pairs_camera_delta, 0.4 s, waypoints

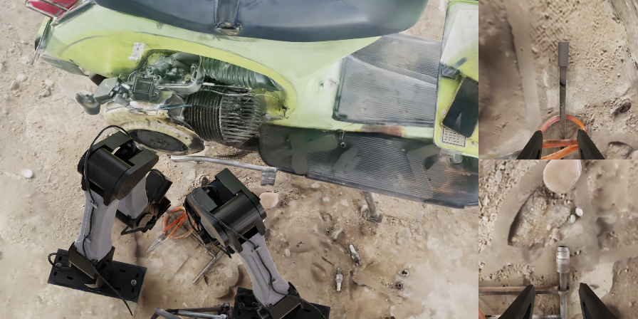R -15 180 1527, 21 7 98, 75 63 -21, 46. L -217 125 1545, 8 4 100, 65 -76 -2, 37. Camera 1559, 0 -35 -94

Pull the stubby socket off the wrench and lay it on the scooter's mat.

R: position x=+4 y=+5 z=+2 rotation rx=-1.4 ry=+0.8 rz=+0.3 grip=-1 | L: position x=-3 y=+0 z=+2 rotation rx=+0.2 ry=-1.3 rz=-0.2 grip=-1
